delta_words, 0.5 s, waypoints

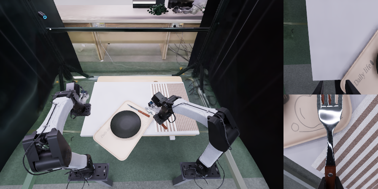R 124 748 403, -12 98 13, 77 0 64, 13. L -328 682 412, 1 97 25, 100 -1 1, 32. Camera 825, 1 77 64, 100 -1 0

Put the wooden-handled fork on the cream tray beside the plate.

R left 182 down 2 near 91 tipnear 1 ccw 11 tipright 1 close 13 L right 0 tipaway 0 open 1
